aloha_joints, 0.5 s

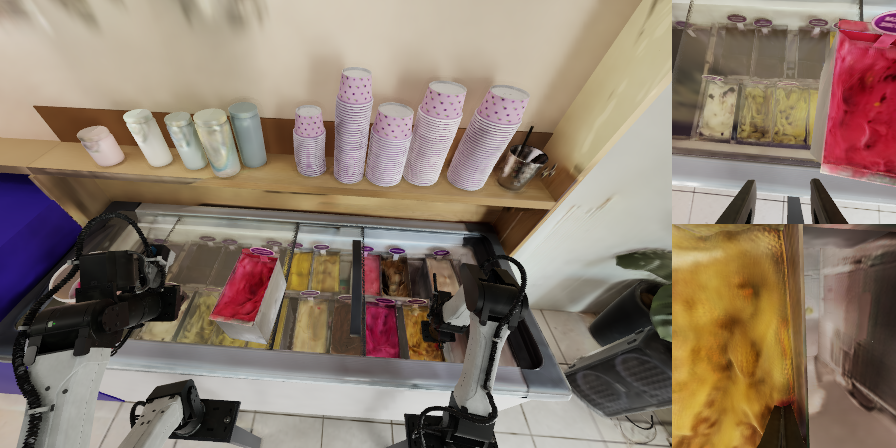R joints -8 131 42 13 10 -8, 301 -380 -125, 19 -21 -96, -4 -98 20, 0. L joints 15 45 63 -71 6 10, 191 344 277, 59 6 -80, 7 -100 -2, 36. Camera -75 -18 836, 68 2 -73, 6 -100 3
[0.262, 0.792, 1.093, -1.239, 0.099, 0.172, 0.38, -0.133, 2.292, 0.725, 0.219, 0.180, -0.134, 0.00]

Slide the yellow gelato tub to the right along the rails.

[0.274, 0.794, 1.157, -1.265, 0.190, 0.233, 0.38, -0.373, 2.324, 0.823, 0.256, 0.202, -0.369, 0.00]
